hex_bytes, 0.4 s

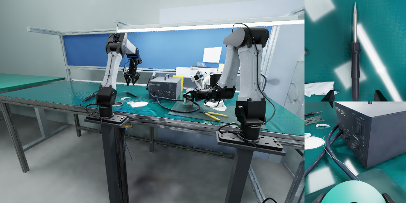R 219 235 854, -68 23 69, 71 2 70, 66. L -167 220 1117, -20 96 19, 75 2 66, 49. Camera 314, 0 31 95, 100 0 0

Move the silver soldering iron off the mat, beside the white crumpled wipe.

8008097FF800800800BB7800800800800800800783
